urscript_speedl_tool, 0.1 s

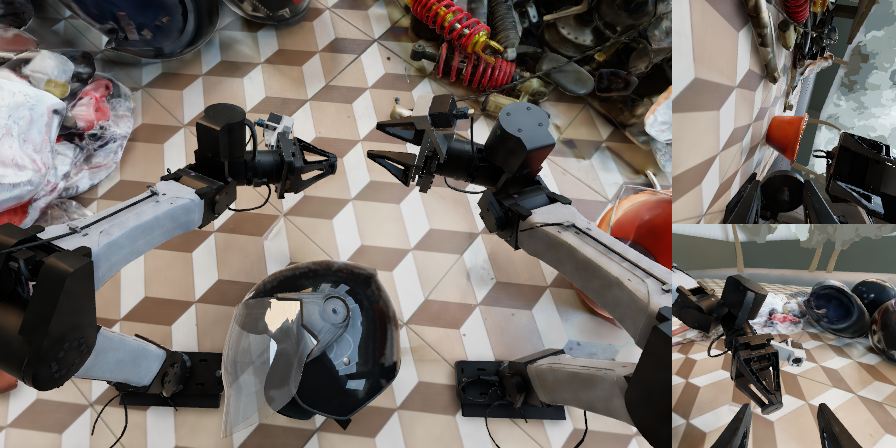R 61 471 292, -95 8 31, 32 -1 95, 49. L -20 559 300, 93 30 20, 26 -94 22, 31. Camera 725, -1 95 32, 100 1 0

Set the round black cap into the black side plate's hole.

speedl(in_tool([-0.007, -0.056, 0.028, 0.22, 0.03, -0.03]), a=5) # right
rq_move(120) # right
speedl(in_tool([-0.067, 0.040, -0.002, -0.64, -0.56, 0.38]), a=5) # left
rq_move(186) # left
